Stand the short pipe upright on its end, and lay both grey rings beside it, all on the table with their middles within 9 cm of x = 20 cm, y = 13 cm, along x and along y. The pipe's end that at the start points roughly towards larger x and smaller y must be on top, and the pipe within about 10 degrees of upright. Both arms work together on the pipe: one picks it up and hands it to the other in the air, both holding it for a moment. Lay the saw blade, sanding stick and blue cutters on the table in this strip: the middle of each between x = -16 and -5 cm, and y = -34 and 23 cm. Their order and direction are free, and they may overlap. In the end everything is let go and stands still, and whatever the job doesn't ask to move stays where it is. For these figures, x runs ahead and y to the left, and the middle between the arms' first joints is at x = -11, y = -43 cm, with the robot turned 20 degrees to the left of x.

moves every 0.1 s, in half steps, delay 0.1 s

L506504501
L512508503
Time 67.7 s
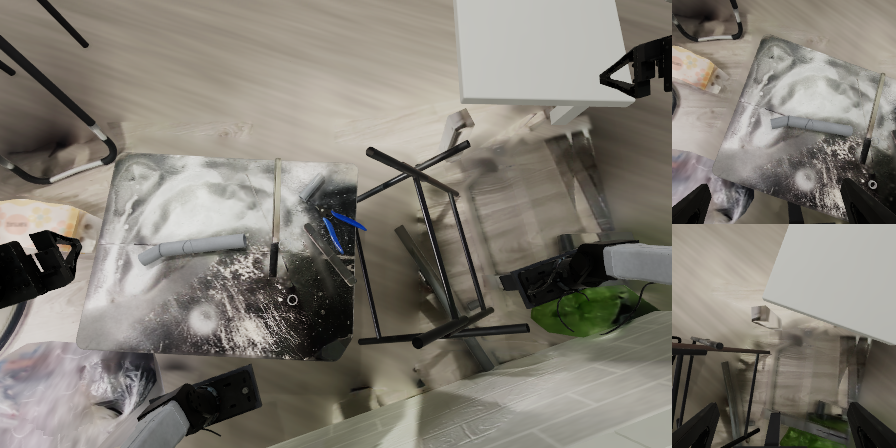C576 R609610338483588544594502533095 L400610265485588545595500531095

L529518509
L541524509500496500500
L554528512500494500493
L558528513502490500493
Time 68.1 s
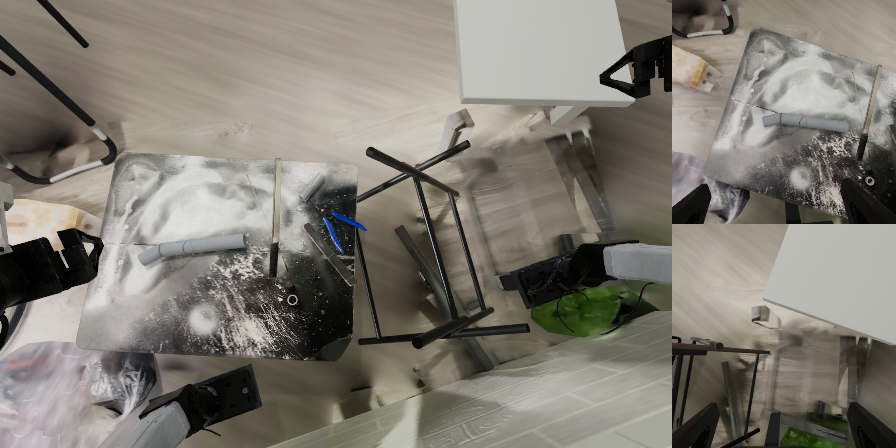C576 R609610338483588544594502533095 L406615267488590542596500528093

L558532517502488500492
L556534517504486502495
L555534520504484502493
L553532520504484502495
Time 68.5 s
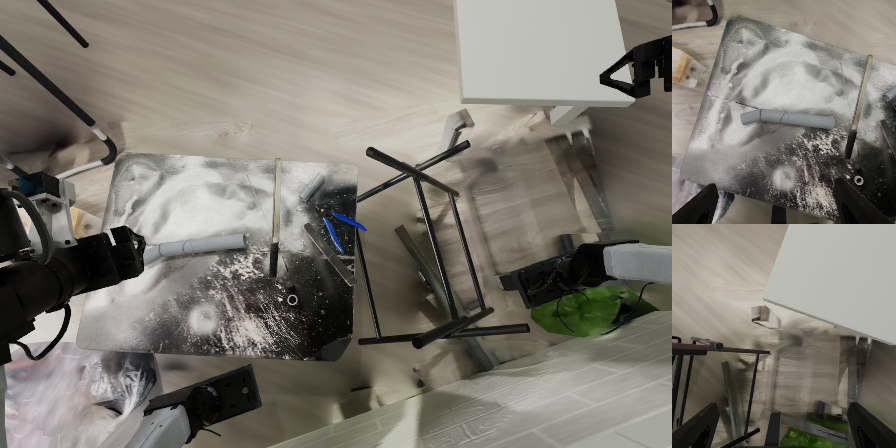C576 R609610338483588544594502533095 L418622270489591540596500527083

L553530520504482502494
L553532520504482502500
L555536522504482500494
L553540522502482500495
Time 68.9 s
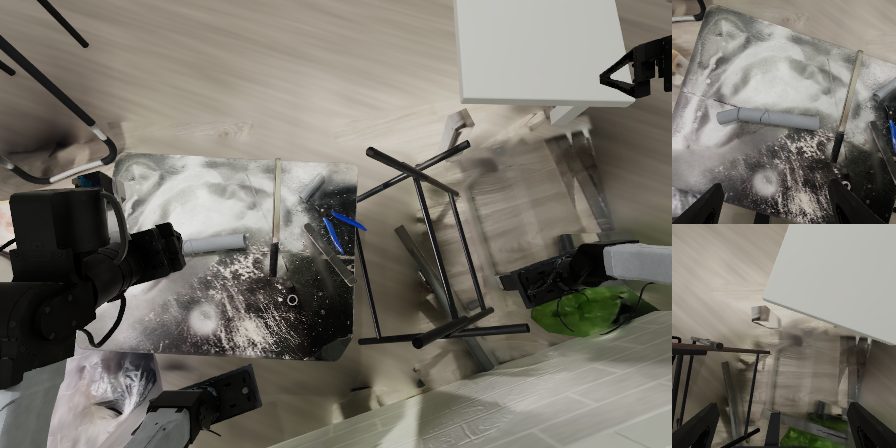C576 R609610338483588544594502533095 L429628272488591540596501528076

L553544524500484500493
L553546524500484500495
L555544524500484502494
L555544524500484502500
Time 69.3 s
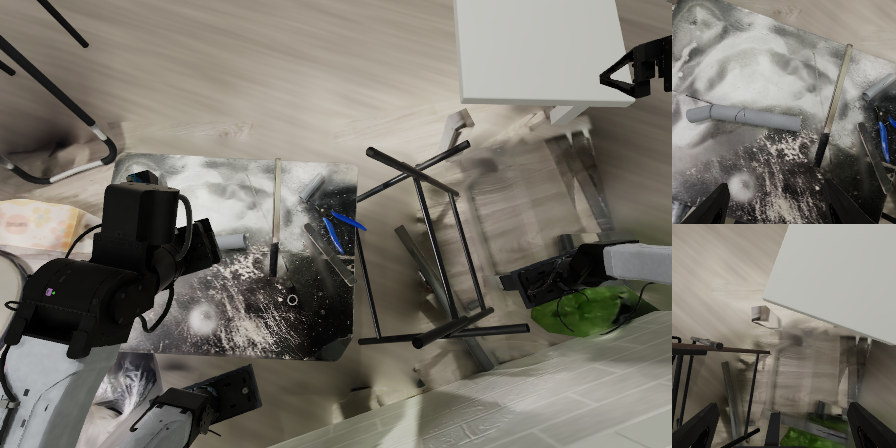C576 R609610338483588544594502533095 L440635275487592538595500530068

L555544524500484502494
L555546524500484500495
L555546522500486502493
L557546521500486502495
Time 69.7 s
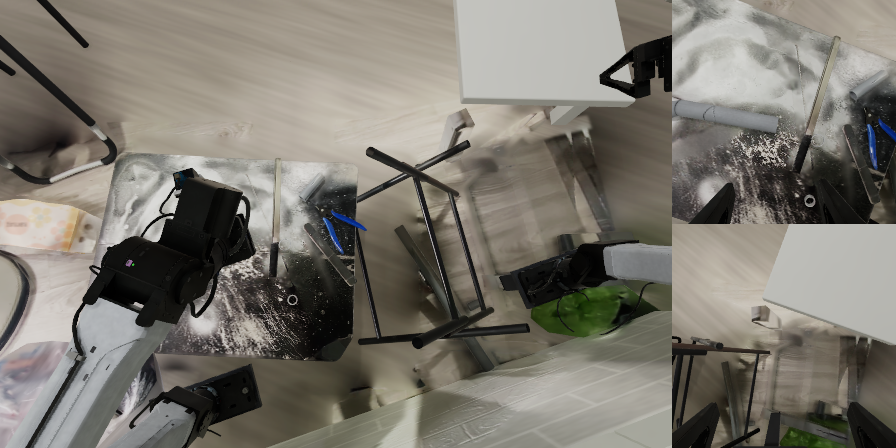C576 R609610338483588544594502533095 L451643279487592536595500533060

L557546521500486502494
L557544521500486502500
L557540523502488502493
L560534527504488500495
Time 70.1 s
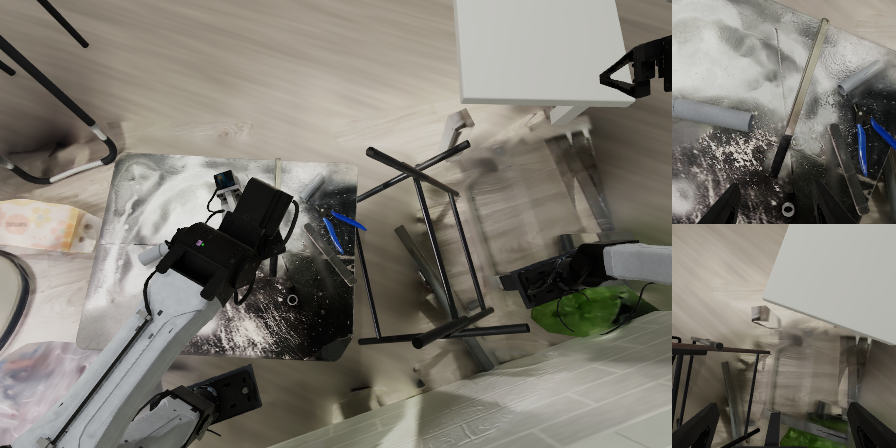C576 R609610338483588544594502533095 L462652281486593533594502535052

L562530531506488499494
L562530533504488500500
L562532531502488500493
L562534529502488502495
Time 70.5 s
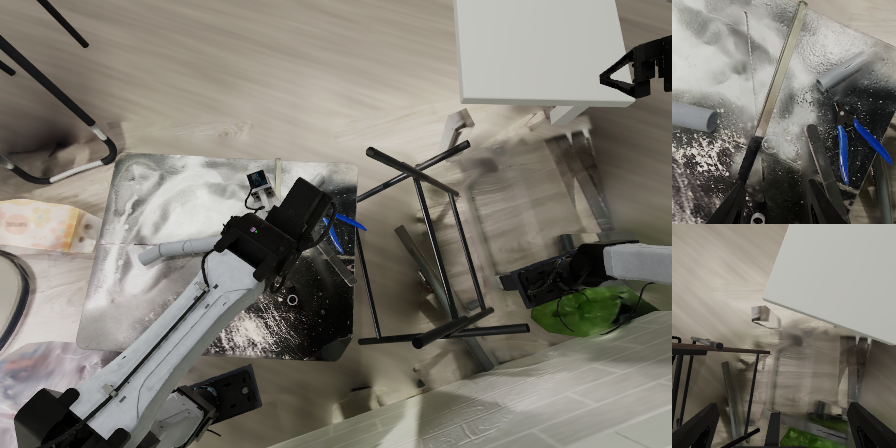C576 R609610338483588544594502533095 L473659285486594532593501536044

L561536525502490502494
L561538525502490502500
L557536523500490502493
L547530523500490502495
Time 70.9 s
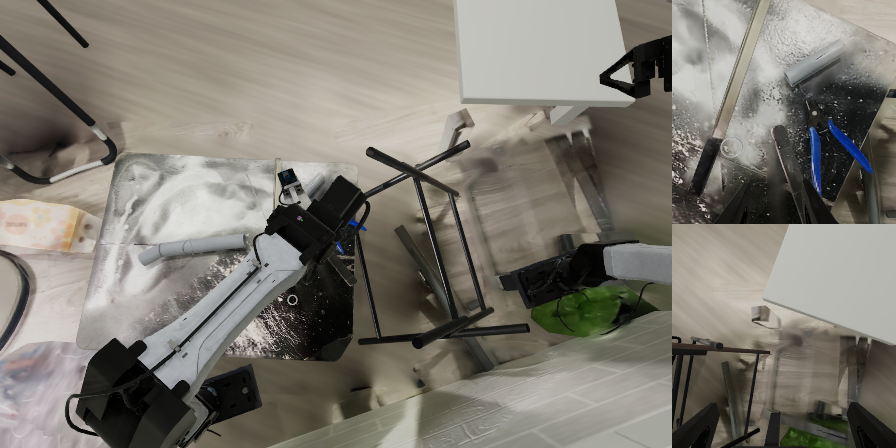C576 R609610338483588544594502533095 L486667289486594531592501539035

L538524518500492504500
L519512510500492504500
L515510506500494504500
L511510505500494504500
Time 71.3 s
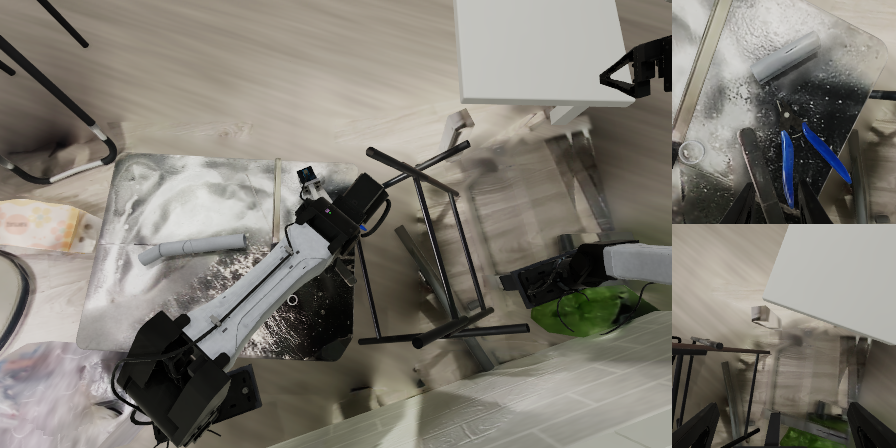C576 R609610338483588544594502533095 L492670291487594531592499540033

L513514507501494506500
L513514505499496506500
L511514505499496506500
L504508504499496506500
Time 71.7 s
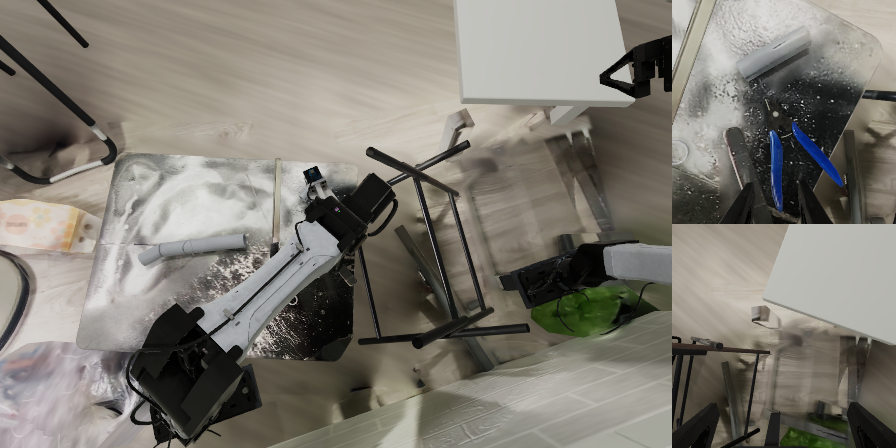C576 R609610338483588544594502533095 L496672292487594531591499541033

L502508504499496506500
L504510502499496506500
L502510500499496506500
L500510498499498508500
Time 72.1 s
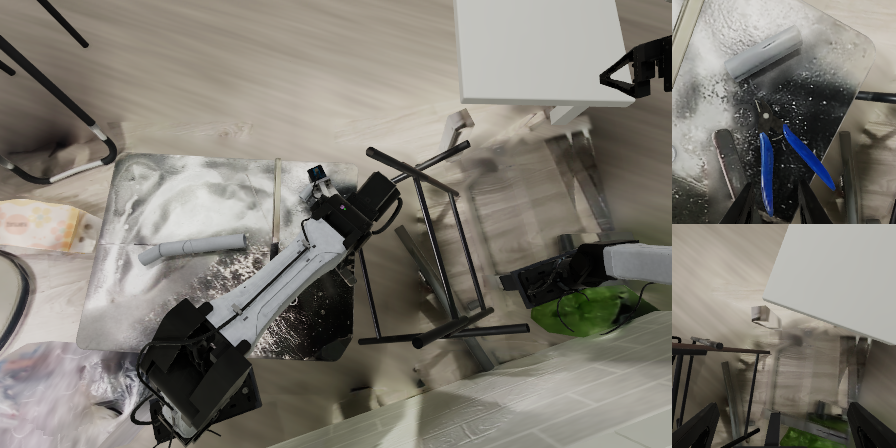C576 R609610338483588544594502533095 L497673293488594531591498542033

L496506498499498508500
L494502499499498506500
L492502499499496506500
L492502499499496506500
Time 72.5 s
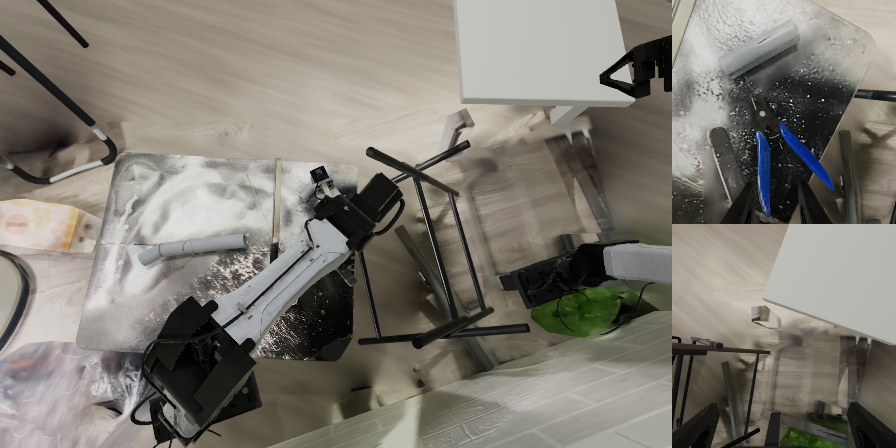C576 R609610338483588544594502533095 L498673293488594531591498542033

L492502499499496508495
L492502499499498508500
L492504497499498506500
L491502495
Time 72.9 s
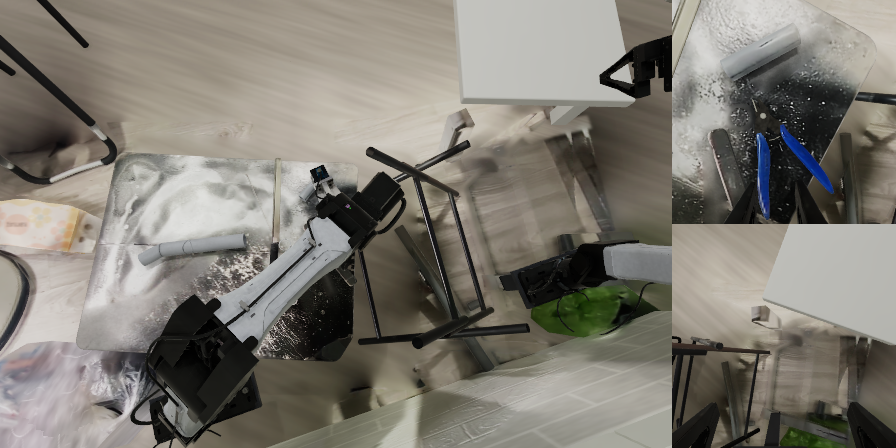C576 R609610338483588544594502533095 L498674293486594531590500543029

L496502496
hold
hold
hold
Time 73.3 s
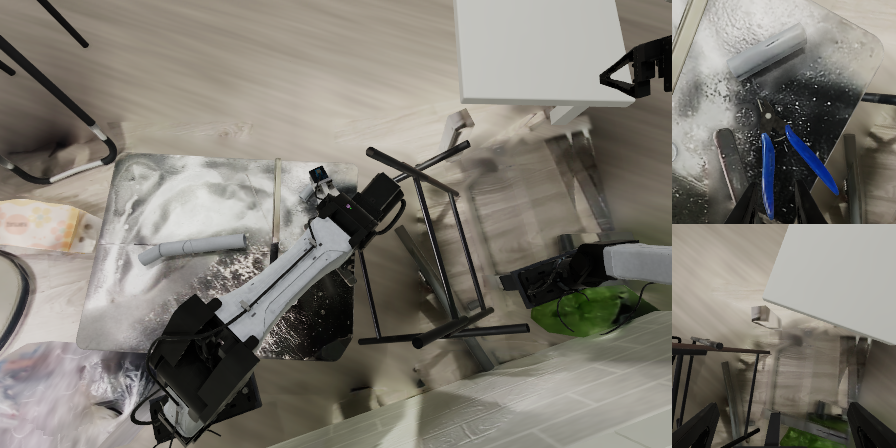C576 R609610338483588544594502533095 L497674293484594531590501543029

hold
L495514495494502497500
L493526489489504495500
L490548485485506494500
L494562483483506492500
L497560492487504491500
L502554498491504491500
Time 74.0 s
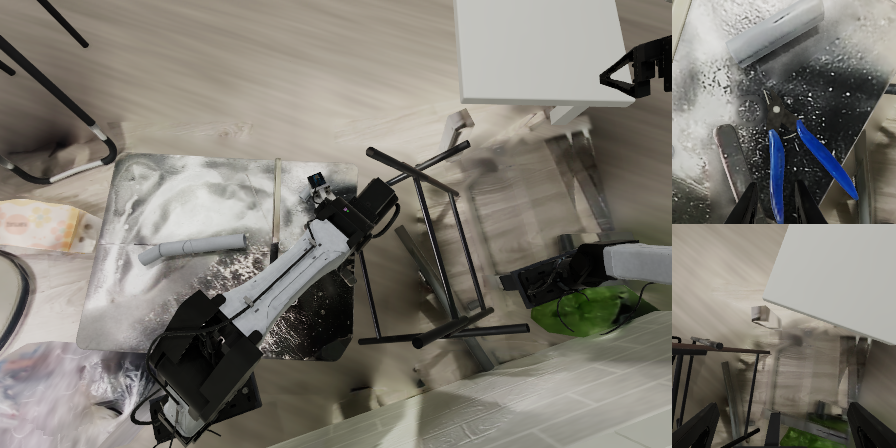C576 R609610338483588544594502533095 L495679290484595526591503542029

L506538499495504491500
L506526501497504492500
L506516503497502492500
L504512502497502494500
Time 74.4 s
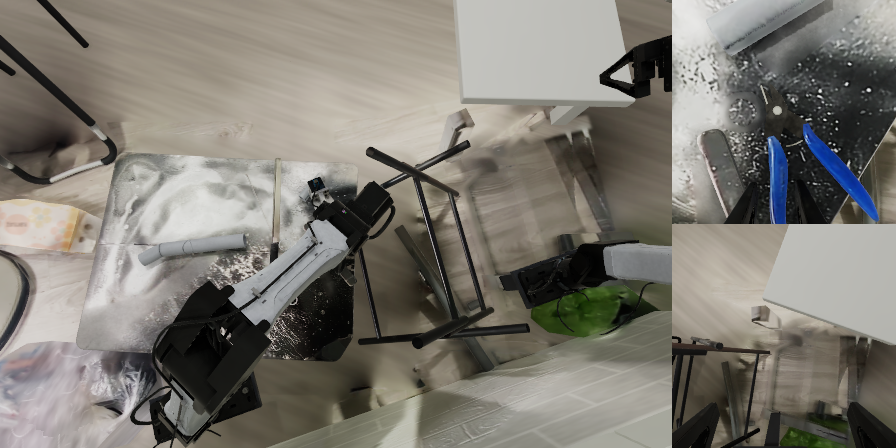C576 R609610338483588544594502533095 L496684290486596525591503542029

L502512500497502494494
L502510500495502495494
L500510498495502495488
L500510498496502496488
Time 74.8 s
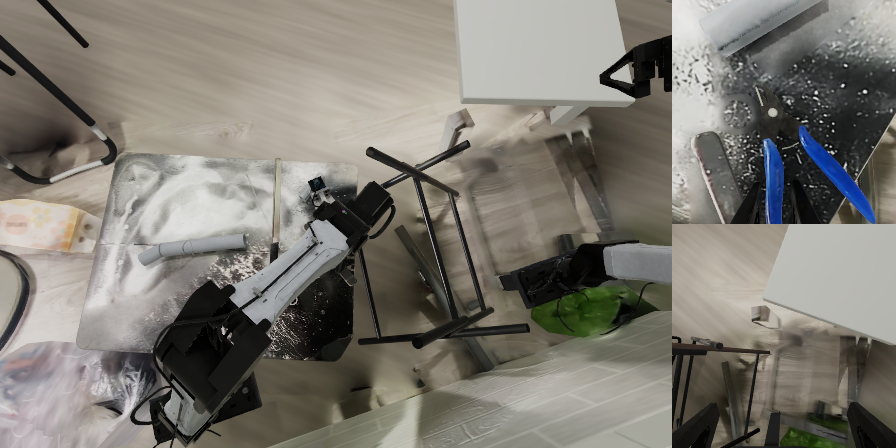C576 R609610338483588544594502533095 L496685290487596525591502541021

L500508498496502496490
L502506498498502496493
L502506498498502496495
L500506498498502498495
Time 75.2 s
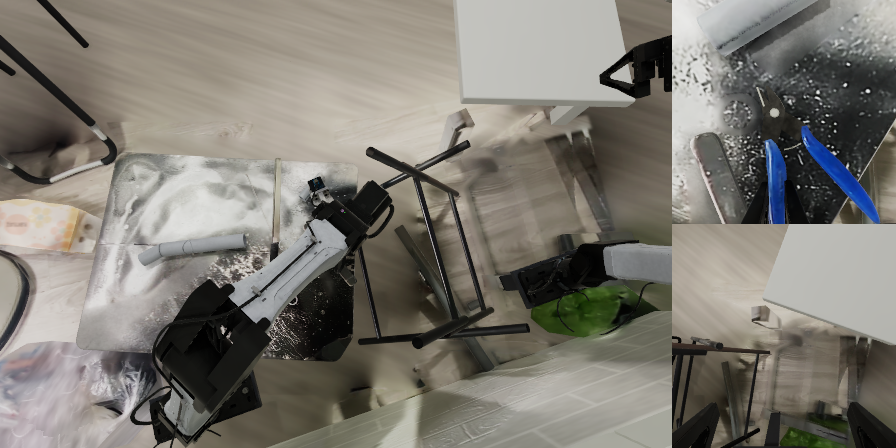C576 R609610338483588544594502533095 L496685290487596524591502541013

L500500496498502498504
L500496496
L500482496
L500466496
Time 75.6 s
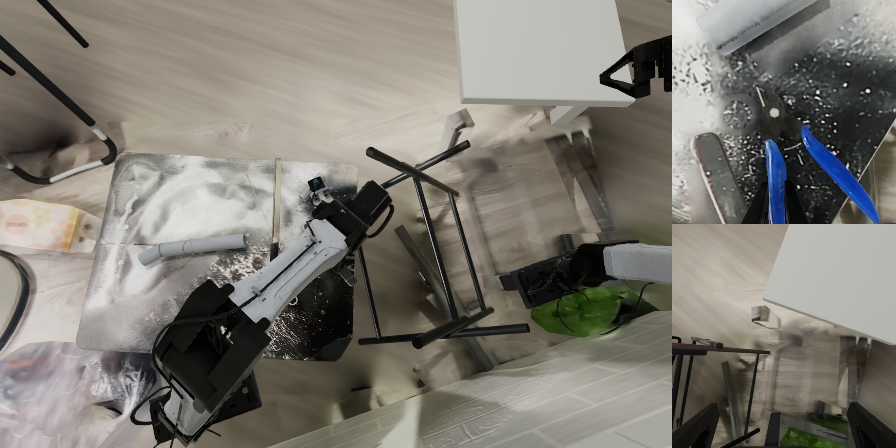C576 R609610338483588544594502533095 L496685290487596524591502541013

L502458498
L502448498
L502450500
L505452505
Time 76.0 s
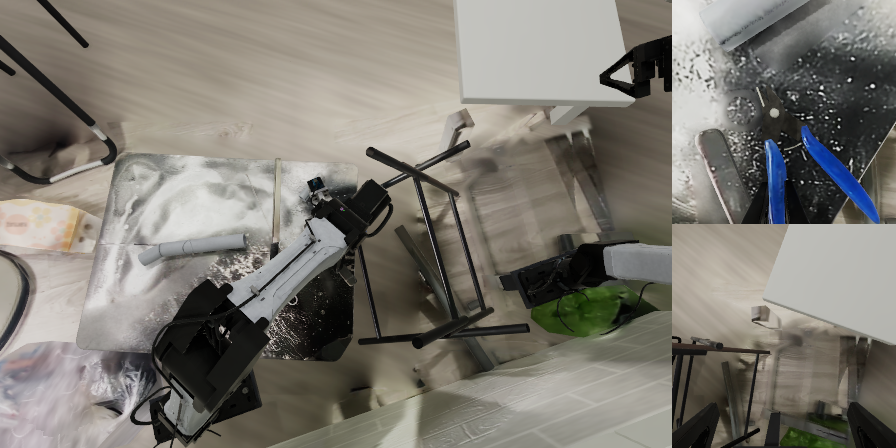C576 R609610338483588544594502533095 L495684289487597521591503540013

L505454507506498497500
L505456509507498495500
L507456511507498495500
L507458511507498495500
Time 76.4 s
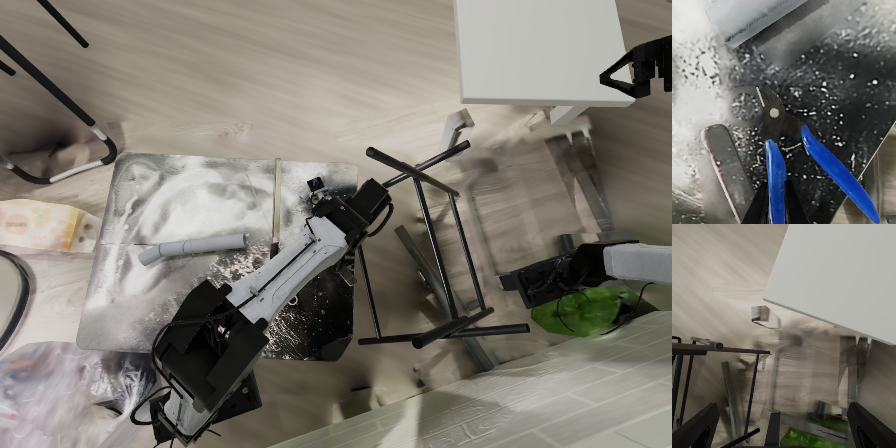C576 R609610338483588544594502533095 L495684289486597520592505540013

L507460511507498495500
L505468509507500495500
L500480504
L498496502
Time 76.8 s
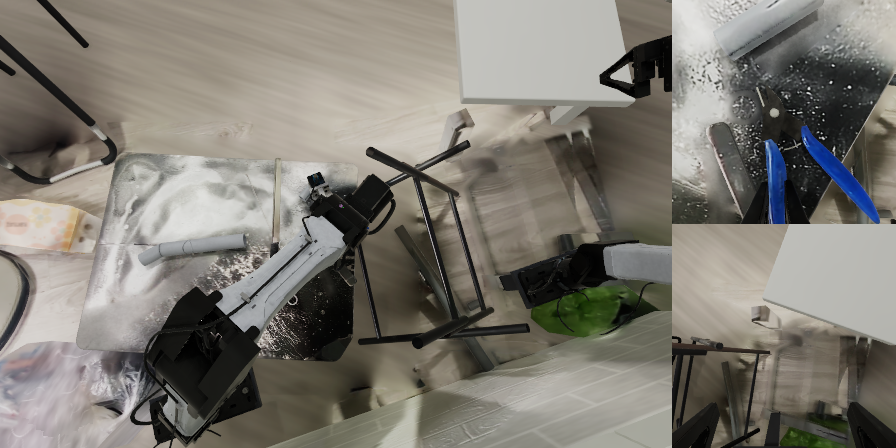C576 R609610338483588544594502533095 L496679290489597523592501540013

L498506500
L496508498
L496508498
L496508498
L496508498
L498508498
L498508498
L498508498
L498508498
L498506500
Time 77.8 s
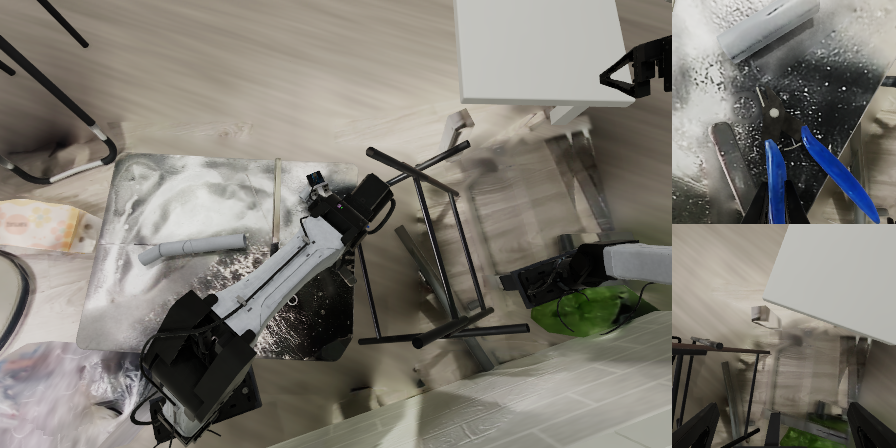C576 R609610338483588544594502533095 L496678290489597523592500540013

L500504500
L500504502
L500504500
L500504500
L500504500
L500504500
hold
L500504500
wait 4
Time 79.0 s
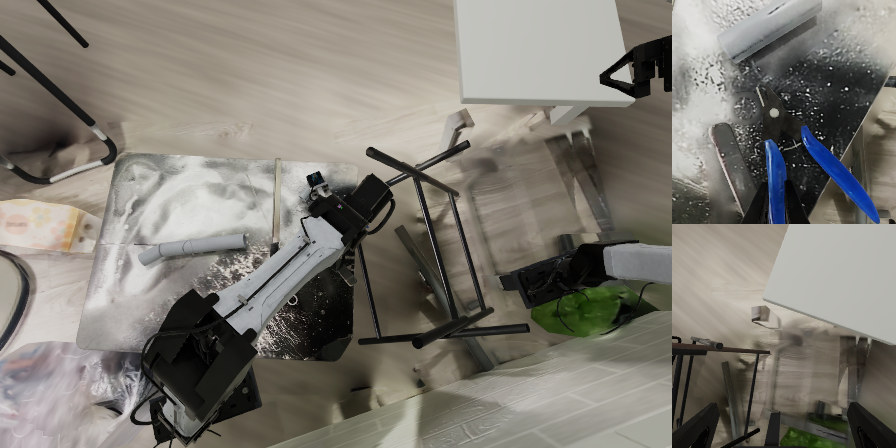C576 R609610338483588544594502533095 L496678290489597523592501540013

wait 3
L495498495500498500500
L492498487
L480498470500494500500
L471494457500490500500
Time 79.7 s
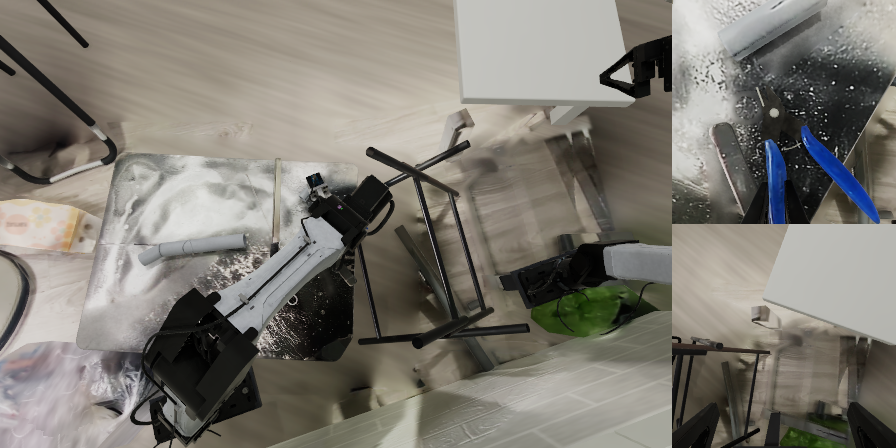C576 R609610338483588544594502533095 L495680289488597522591502540013

L465482444504486498500
L467464443509484493500
L467460441511482491500
L469464439511482491500
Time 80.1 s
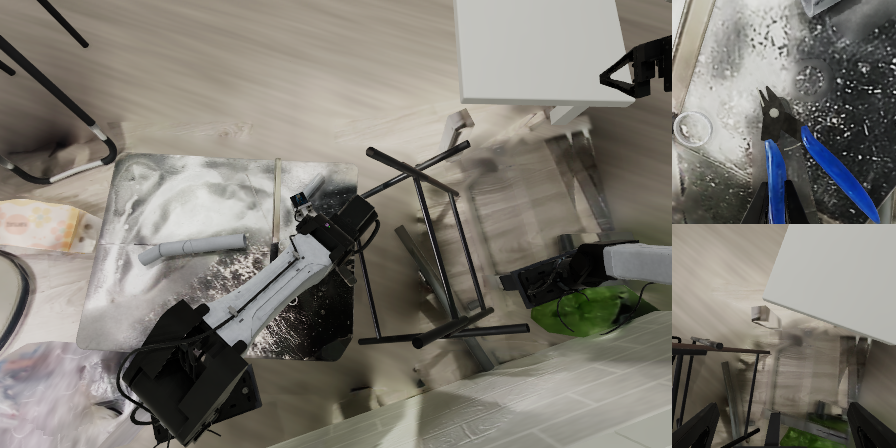C576 R609610338483588544594502533095 L487682279483597518589507546013

L466472438509480493500
L464478436509480493500
L462478436507480493500
L462478434507480495500
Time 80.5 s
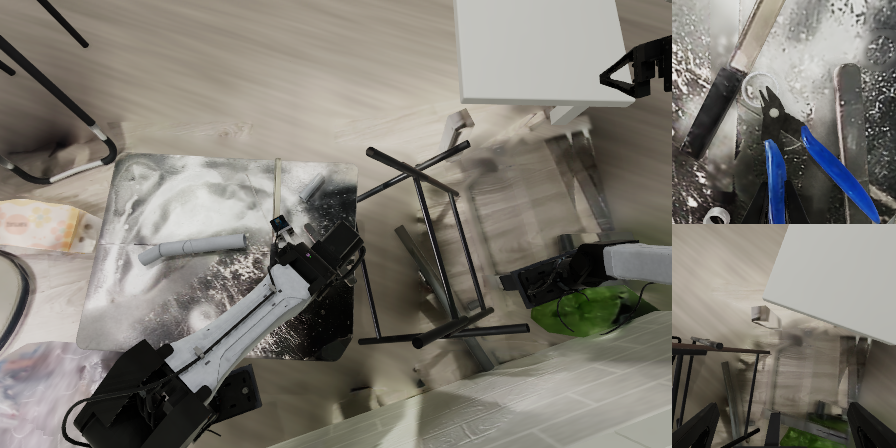C576 R609610338483588544594502533095 L480681268483597518585505553013

L462480436507480495500
L462482432507480495500
L458486431505480495500
L456486431505480495500
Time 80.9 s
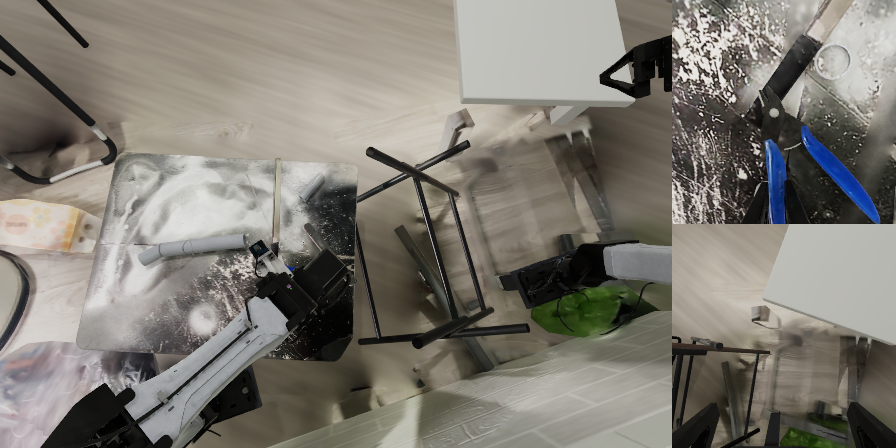C576 R609610338483588544594502533095 L473680257482597518580504560013

L456486431505480495500
L453488427504480498500
L451490425502480500500
L451492427500480500500
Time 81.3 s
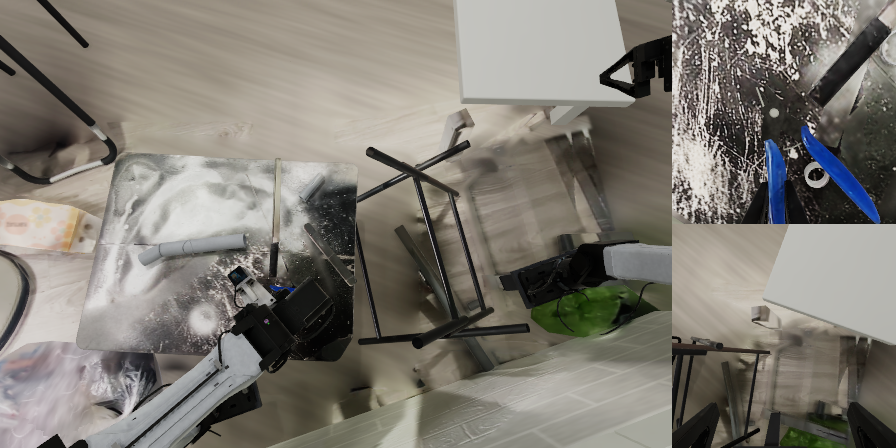C576 R609610338483588544594502533095 L466679246482597519575501566013

L459494446500482502500
L464500454498484502500
L469506457498486502500
L469508459498490502500
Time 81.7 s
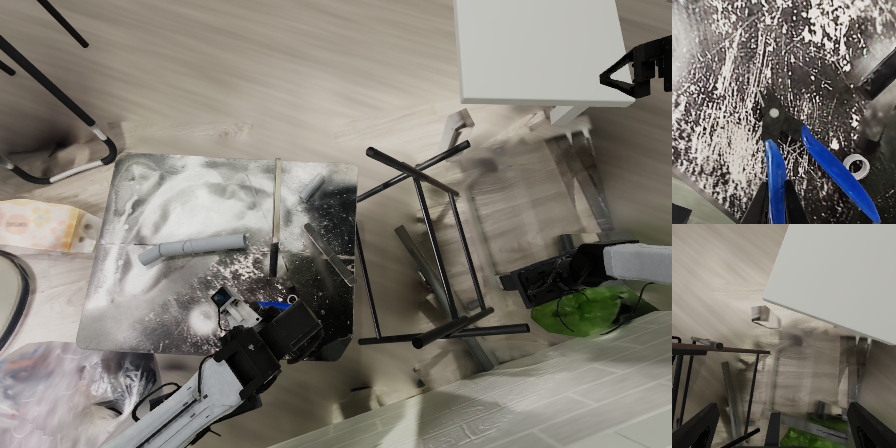C576 R609610338483588544594502533095 L461679239481596519570500571013

L476510467500492502500
L481512478500494500500
L486516484
L491512489
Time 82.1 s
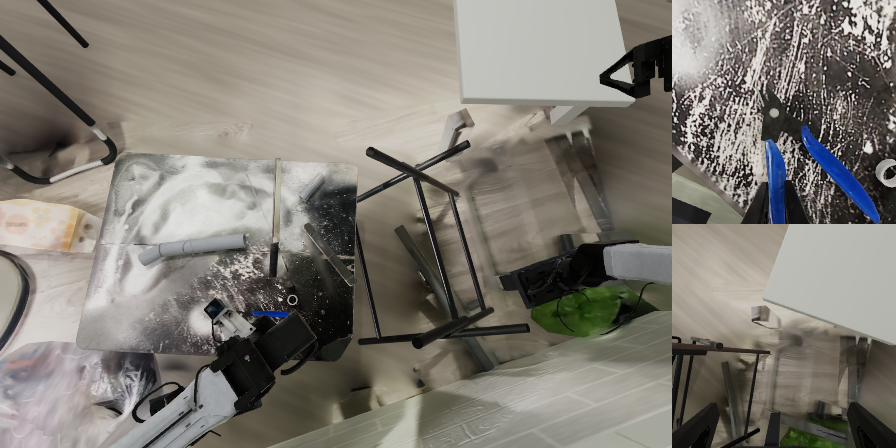C576 R609610338483588544594502533095 L458682235479596517568501573013

L497512492
L499512494
L499514494
L497512494
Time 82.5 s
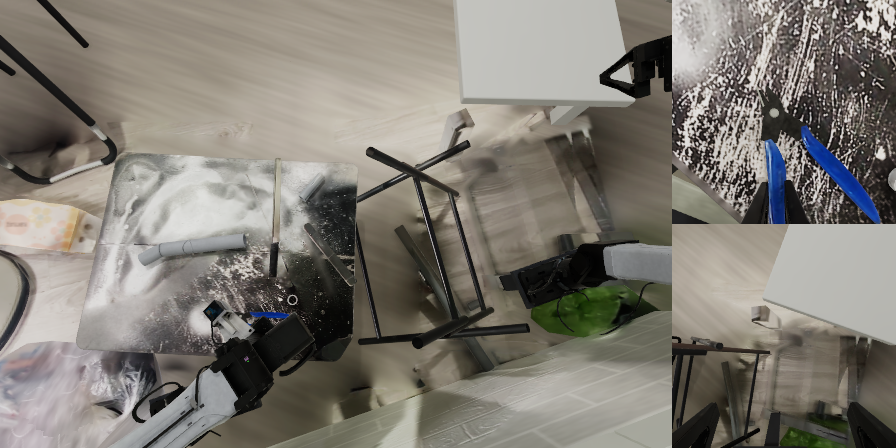C576 R609610338483588544594502533095 L458684234480596518567500574013

L497510494
L497506494500498500519
L497504494498498500519
L495504493498498500513
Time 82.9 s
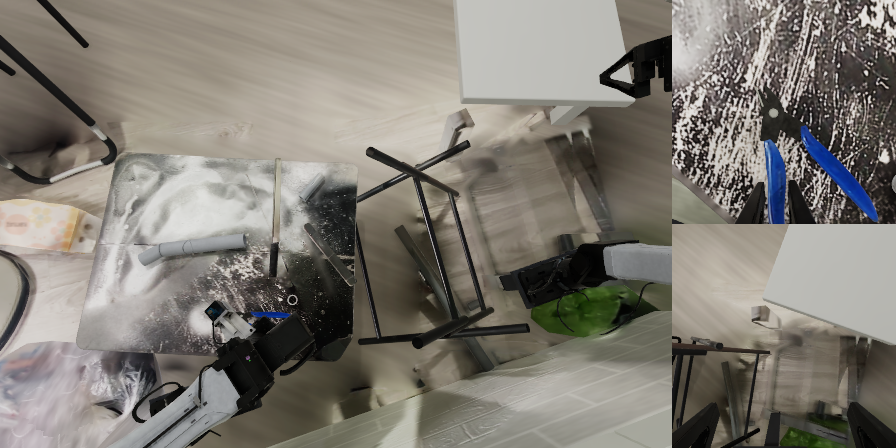C576 R609610338483588544594502533095 L458685234480596518567500574031

L493502493
L495502491
L495500493
L495500493
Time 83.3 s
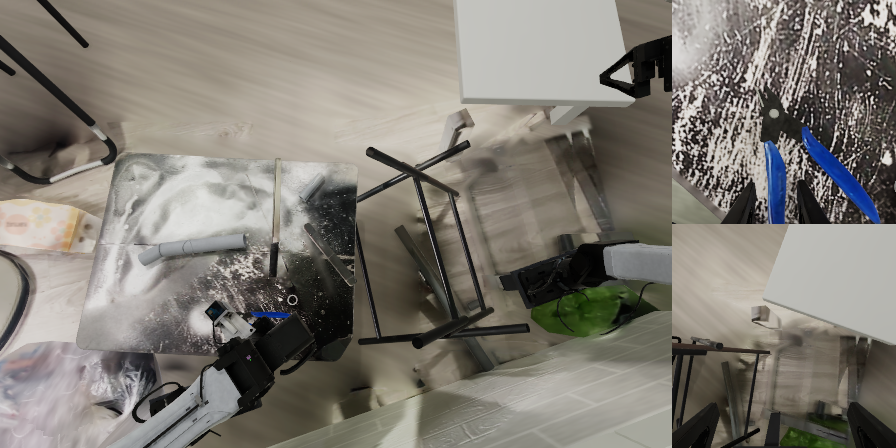C576 R609610338483588544594502533095 L458685234480596518567500574031

L497498494
L497498494
L498500496
L500500496
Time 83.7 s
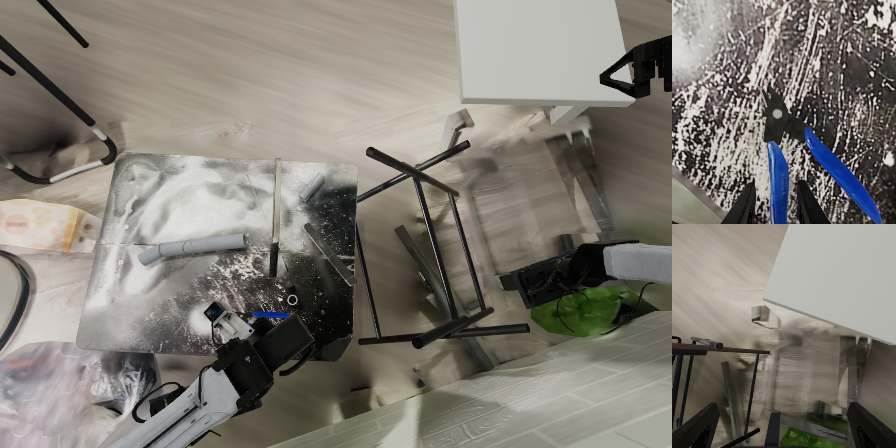C576 R609610338483588544594502533095 L457685234480596518566500575031

hold
L500496498
L500492498
L502480500
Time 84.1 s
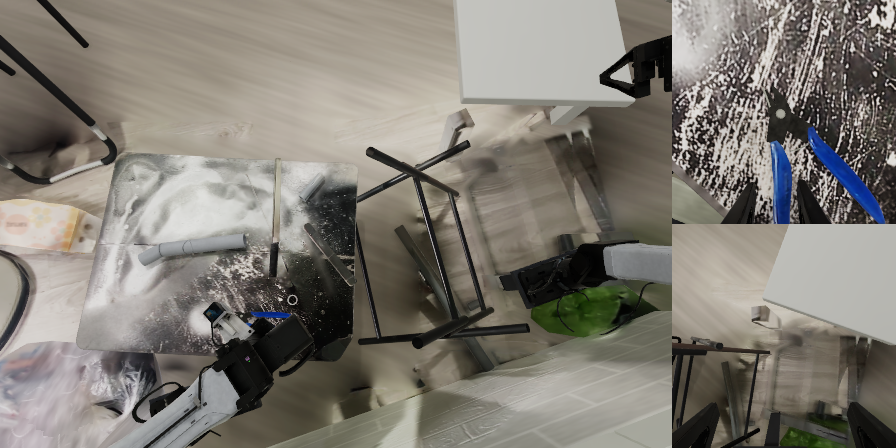C576 R609610338483588544594502533095 L457685234480596517567501575031

L504468502
L511460509
L520456518500502496500
L532464532498504496500
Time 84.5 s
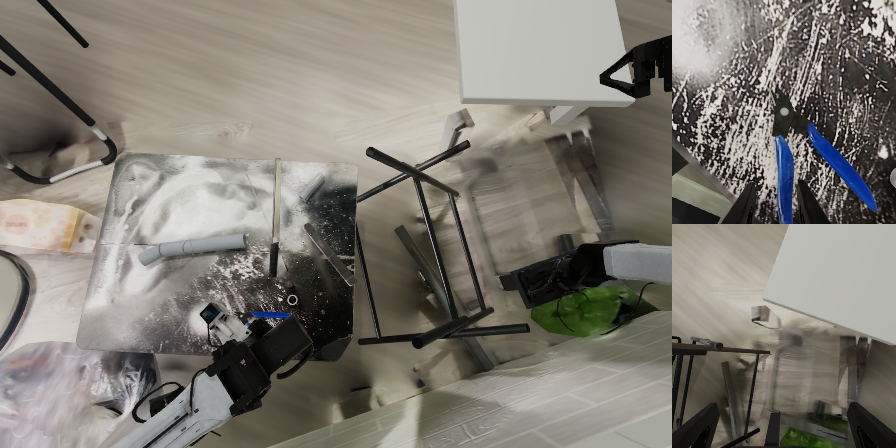C576 R609610338483588544594502533095 L457681234480596517567501575031

L539472544493508495500
L549484557491510493500
L558492564489512491500
L565494569489514489505
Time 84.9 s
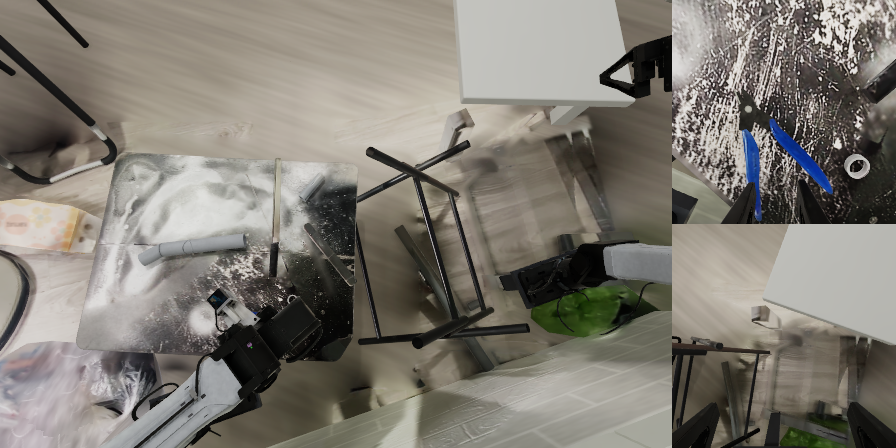C576 R609610338483588544594502533095 L462677240481597515567502574031

L571496576490516487505
L574496578492516487505
L574496578494516485500
L572496578494516485500
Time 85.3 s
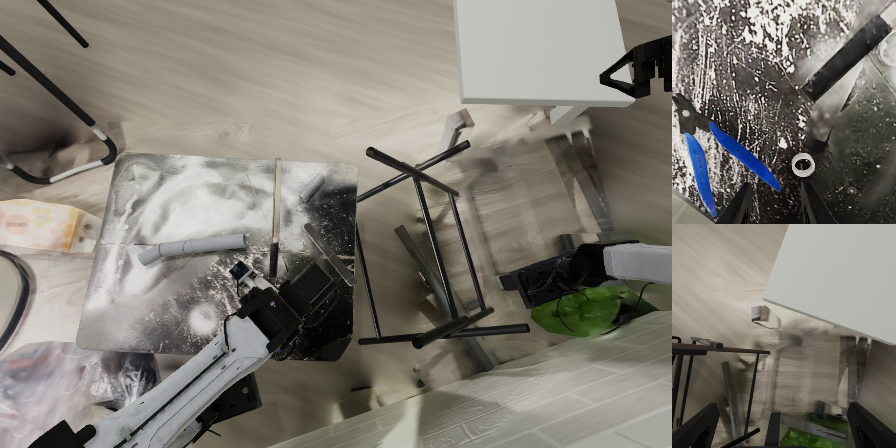C576 R609610338483588544594502533095 L471677250485598510571504570038

L570498578492514485500
L570498578492514487500
L565500575491514489500
L558500566489514489505
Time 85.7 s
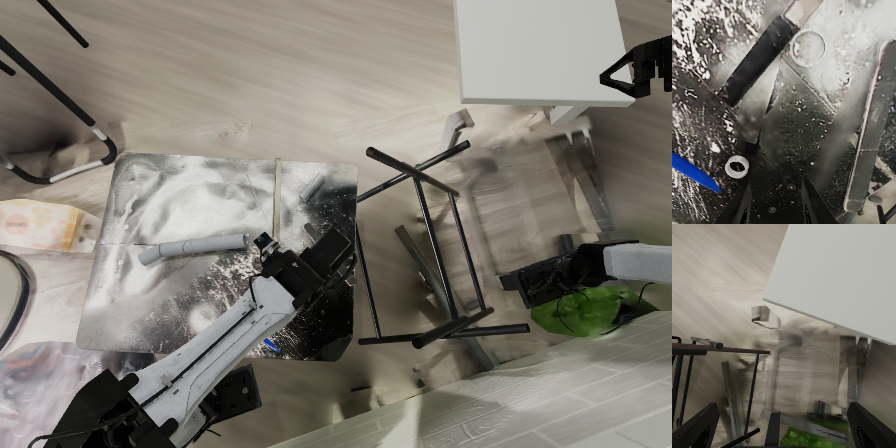C576 R609610338483588544594502533095 L483676264492599507575501566038

L549500557489512491505
L540502546491510493500
L525504527491508495500
L521504524493508495500
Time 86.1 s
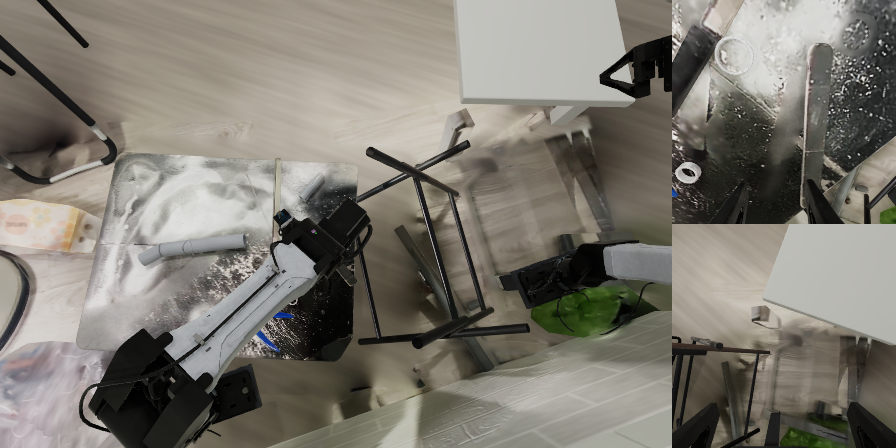C576 R609610338483588544594502533095 L489675271495600504577501563043

L519504524494506497500
L522504530495506495500
L519506528495506495500
L515506524496504496500
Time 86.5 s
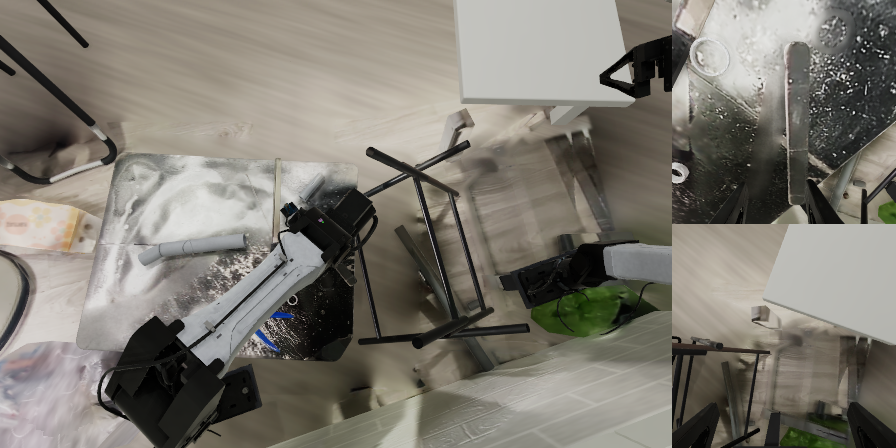C576 R609610338483588544594502533095 L492675273497600502579501561043

L513506521496504496500
L515506520
L515506520498504496500
L515508522
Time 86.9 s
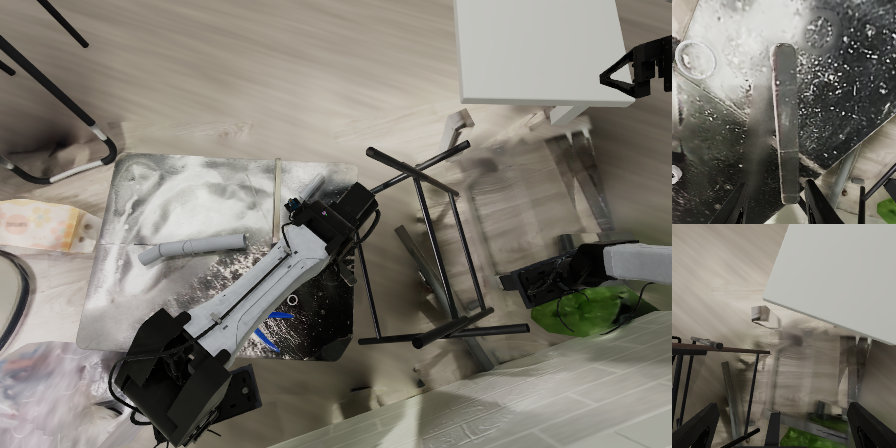C576 R609610338483588544594502533095 L494675275497600501580502560043

L513508521
L508508517
L506508513
L506506513
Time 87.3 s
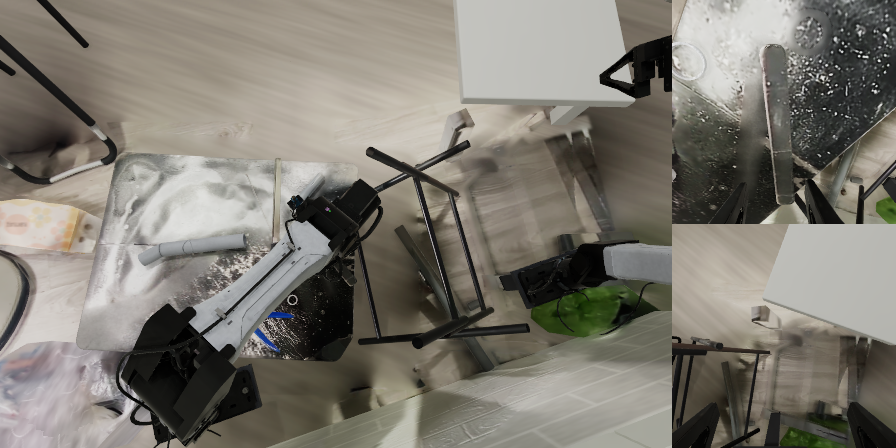C576 R609610338483588544594502533095 L495675276497600501580502560043

L506506513
L503506512
L503504508
L503502506
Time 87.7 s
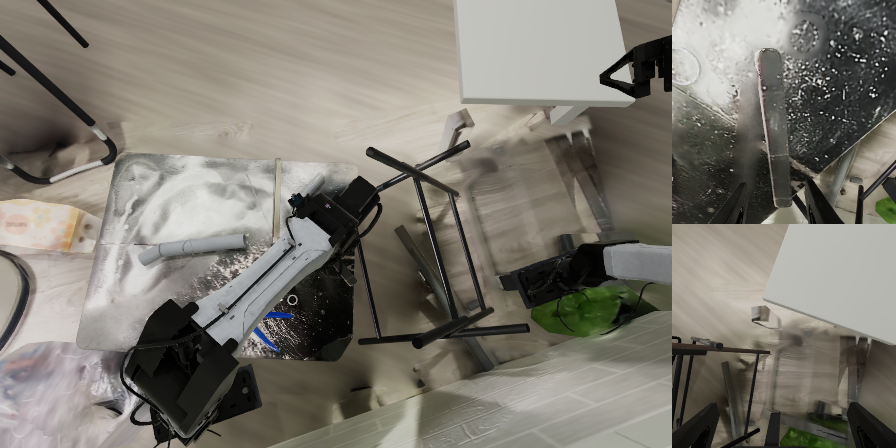C576 R609610338483588544594502533095 L495676277498600500580502560043

L504500504
L504500504
hold
hold
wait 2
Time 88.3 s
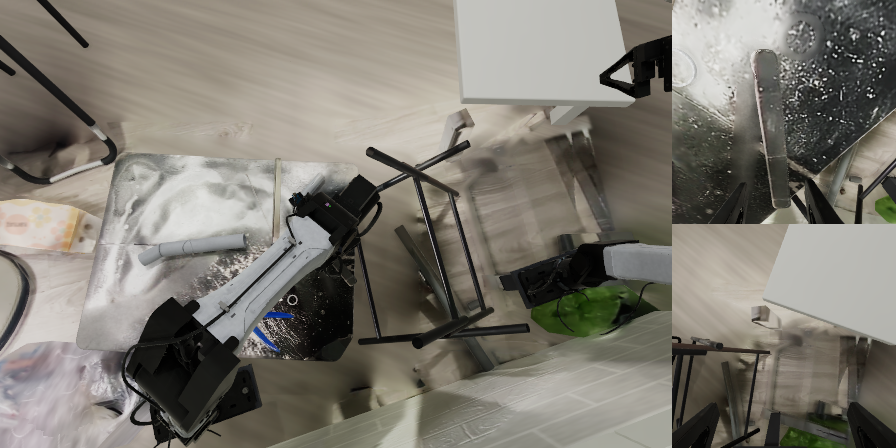C576 R609610338483588544594502533095 L495676278499600500581501559043

hold
hold
L498512498500496500500
L498524498500492500500
L496540496498490500500
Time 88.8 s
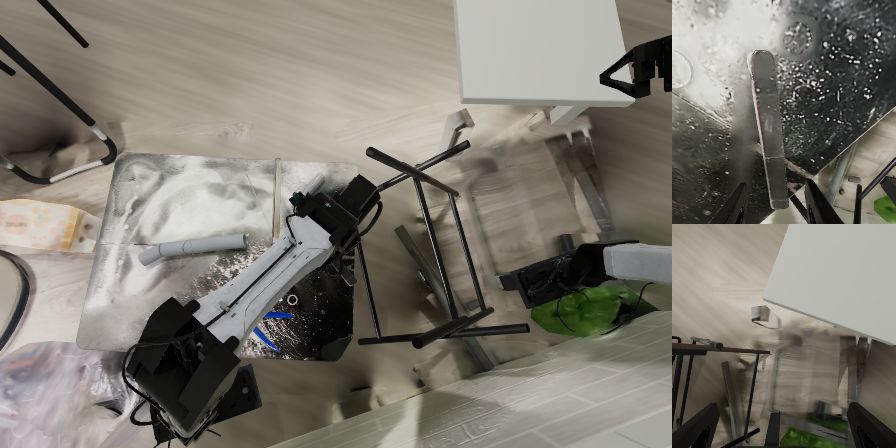C576 R609610338483588544594502533095 L496676278499600501580500559043

L491558491496490502500
L491556491496492502500
L493548493498494500500
L496530496
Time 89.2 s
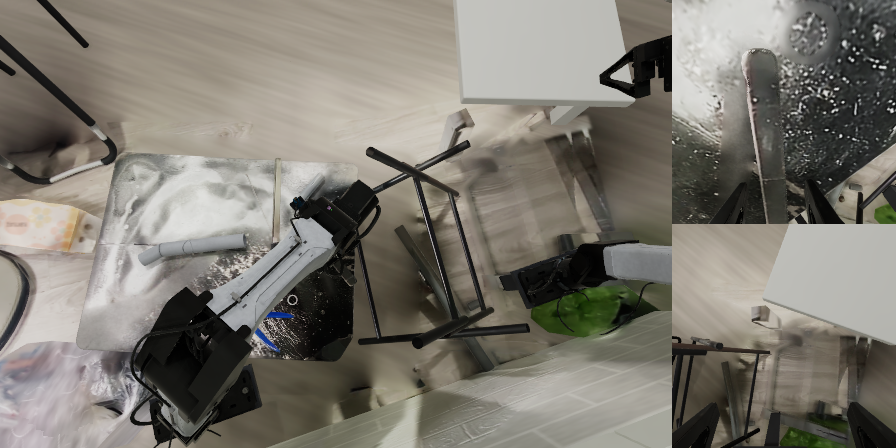C576 R609610338483588544594502533095 L495683278499600500579501561043

L496522496
L493516495
L491514493
L489514489496496502500
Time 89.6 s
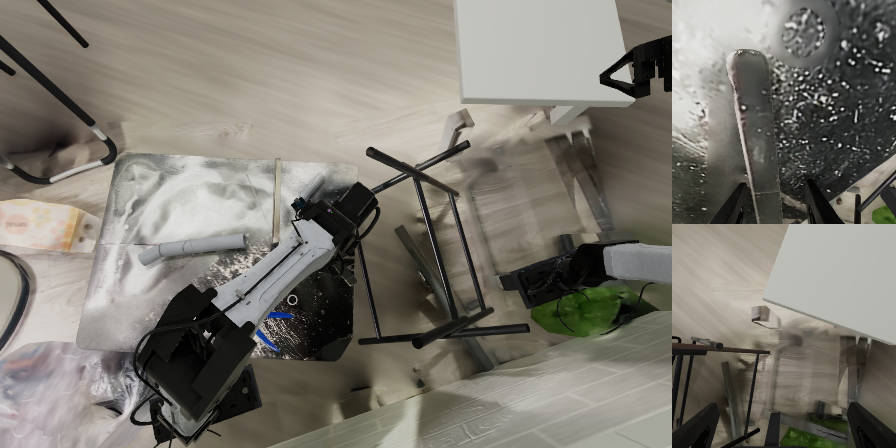C576 R609610338483588544594502533095 L496685279500600502579499562043

L489512489496496504500
L488512487495496505494
L488512487495496505494
L489510489496496504488
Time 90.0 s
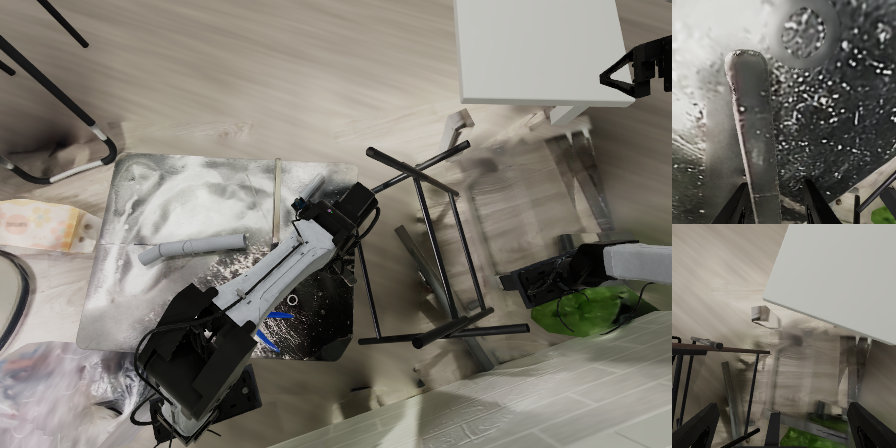C576 R609610338483588544594502533095 L496685279500600501578499562039

L491506491496498502488
L493506493498500502488
L498504496500500500488
L498504496500500500488
